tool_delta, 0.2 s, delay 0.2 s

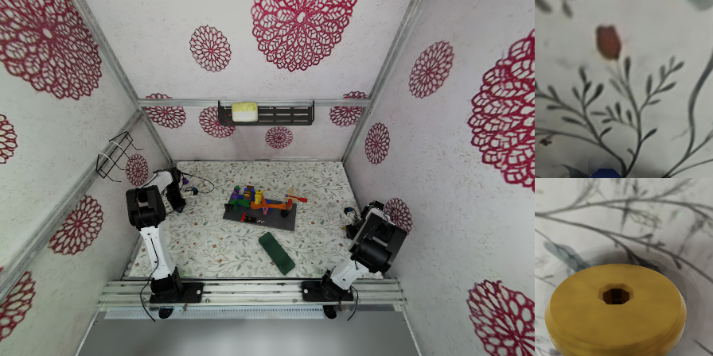R 410 867 353, -3 100 9, 97 1 24, 28. L -484 872 507, -16 97 -16, 64 -3 -77, 37. Camera 887, 0 77 64, 100 0 0

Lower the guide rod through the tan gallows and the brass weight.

R500500500500500500472 L501493495503502500499
